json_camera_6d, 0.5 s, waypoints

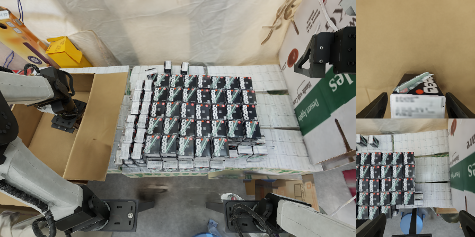R 285 -99 323, 2 -3 100, 100 2 -2, 94. L -405 9 650, -32 36 88, 22 -87 44, 76. Camera 642, -1 -43 -90
{"right": {"position": [0.285, -0.099, 0.323], "rotation": [0.021, -0.999, -0.031, 1.000, 0.022, -0.016], "gripper": 0.094}, "left": {"position": [-0.405, 0.009, 0.650], "rotation": [-0.922, -0.331, -0.200, 0.219, -0.873, 0.435], "gripper": 0.076}}

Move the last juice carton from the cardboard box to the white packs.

{"right": {"position": [0.285, -0.099, 0.323], "rotation": [0.022, -0.999, -0.031, 1.000, 0.022, -0.015], "gripper": 0.094}, "left": {"position": [-0.405, 0.008, 0.651], "rotation": [-0.922, -0.331, -0.202, 0.219, -0.875, 0.432], "gripper": 0.061}}
